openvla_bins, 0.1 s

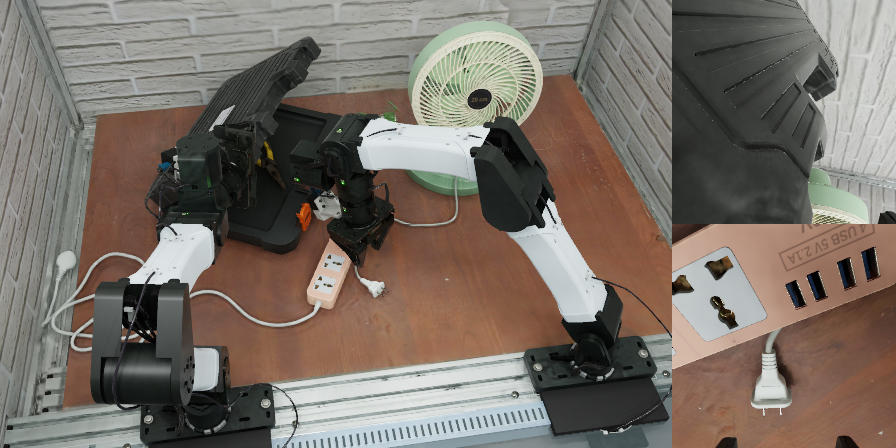R 52 48 1146, 15 70 70, 67 -60 45, 42. L -143 -119 1091, 27 -53 80, 7 -82 -57, 89. Camera 993, 0 -64 -77

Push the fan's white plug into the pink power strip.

126 126 127 129 127 129 120 134 138 138 123 128 129 255
